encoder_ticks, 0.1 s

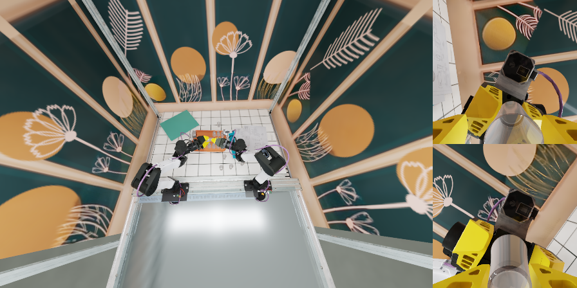R joints 39 92 30 76 -36 66, 266 10 241, 29 94 20, 57 0 -82, 25. L joints -27 74 25 54 37 -85, 270 50 237, 42 -90 6, -15 0 99, 51. Camera -167 -11 946, 49 0 -87, -3 -100 -2
2486,3097,2394,2917,1639,2793,25,1736,2891,2329,2665,2470,1080,51

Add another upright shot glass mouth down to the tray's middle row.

2444,3053,2412,2794,1564,2724,11,1777,2821,2348,2518,2503,1156,52
